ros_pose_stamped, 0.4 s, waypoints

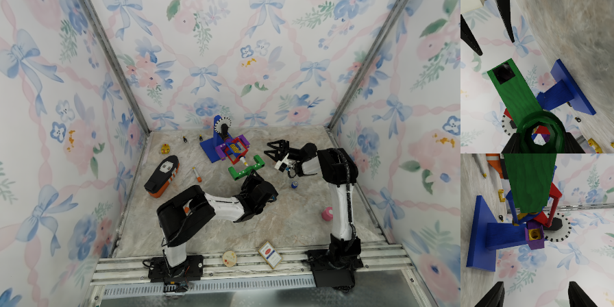R 471 -106 137, 22 97 11, 1 -11 99, 55. L 321 -6 142, 95 -7 -30, -25 43 -87, 36. Camera -123 113 859, 62 -3 -78, -5 -100 1
right_pose: {position: {x: 0.4715, y: -0.1063, z: 0.1373}, orientation: {x: 0.085, y: 0.663, z: 0.741, w: 0.069}}
right_gripper: {position: 0.0551}
left_pose: {position: {x: 0.3211, y: -0.0058, z: 0.1416}, orientation: {x: -0.414, y: 0.693, z: -0.340, w: 0.483}}
left_gripper: {position: 0.0365}

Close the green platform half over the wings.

right_pose: {position: {x: 0.4714, y: -0.1063, z: 0.1374}, orientation: {x: 0.085, y: 0.663, z: 0.741, w: 0.069}}
right_gripper: {position: 0.0561}
left_pose: {position: {x: 0.3261, y: -0.0041, z: 0.1511}, orientation: {x: -0.412, y: 0.689, z: -0.356, w: 0.478}}
left_gripper: {position: 0.0000}
